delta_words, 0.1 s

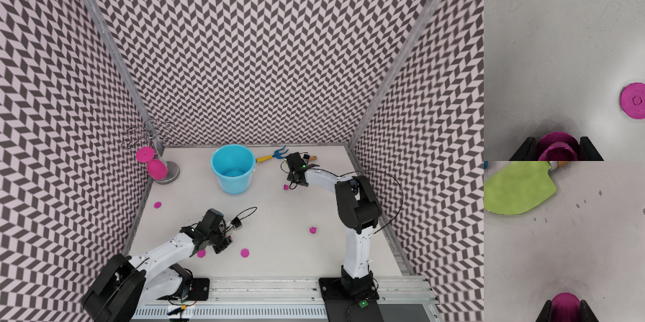R 275 837 576, 25 82 51, 90 -1 -43, 23. L -75 851 281, 44 86 26, 50 0 -87, 35. Camera 887, -2 77 64, 100 2 0

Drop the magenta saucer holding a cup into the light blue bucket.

R close 6 L right 4 up 3 away 1 tipright 1 close 7
